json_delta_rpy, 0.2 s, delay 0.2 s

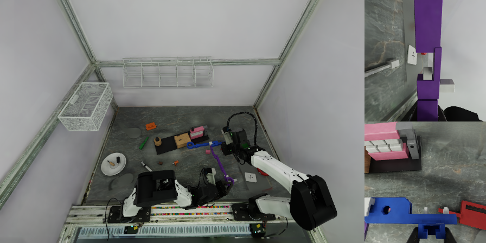R 327 -205 116, 62 18 -76, 27 -96 0, 26. L 109 -193 90, 40 -88 -26, 2 -28 96, 16. Camera -114 58 871, 64 -2 -77, -2 -100 1

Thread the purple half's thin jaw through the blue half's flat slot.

{"right": {"position": {"x": -0.2, "y": 0.8, "z": -0.5}, "rotation": {"roll": -0.1, "pitch": 0.3, "yaw": 0.4}, "grip": 0.15}, "left": {"position": {"x": 2.1, "y": -3.0, "z": -0.2}, "rotation": {"roll": -1.5, "pitch": -0.2, "yaw": 0.6}, "grip": 0.00}}
